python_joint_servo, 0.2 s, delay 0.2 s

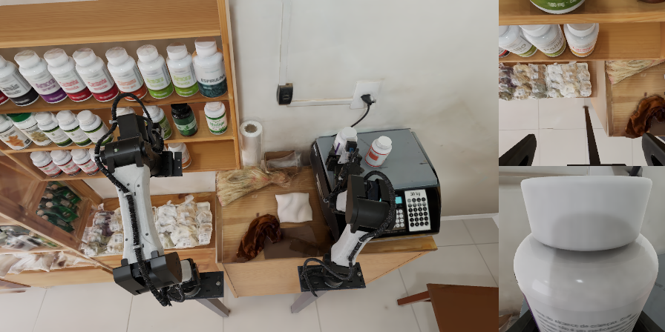R joints -14 100 25 71 -1 0, 417 -336 47, 97 -24 -6, -24 -97 0, 68. L joints 12 78 97 -84 6 11, 276 269 200, 44 -2 -90, -1 -100 1, 94. Camera -163 23 848, 55 -1 -83, -6 -100 -3
right.servo_j([-0.252, 1.738, 0.442, 1.232, -0.010, 0.001])
right.gripper.move(0.068)
left.servo_j([0.206, 1.359, 1.701, -1.470, 0.104, 0.187])
left.gripper.move(0.094)

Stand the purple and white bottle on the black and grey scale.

right.servo_j([-0.251, 1.681, 0.420, 1.190, -0.009, 0.002])
right.gripper.move(0.094)
